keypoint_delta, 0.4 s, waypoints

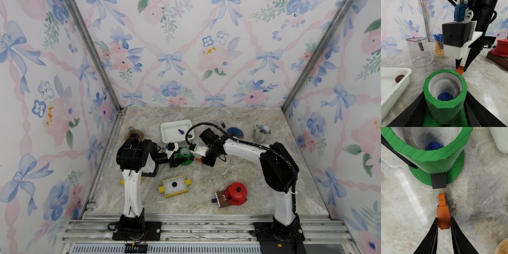R 86 848 449, -25 96 15, 38 -4 92, 23. L -28 835 479, 96 9 25, 25 0 -97, 58. Camera 879, 1 78 63, 100 -1 0

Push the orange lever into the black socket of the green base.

R497499499505498523487499482 L500500500490500540510500461
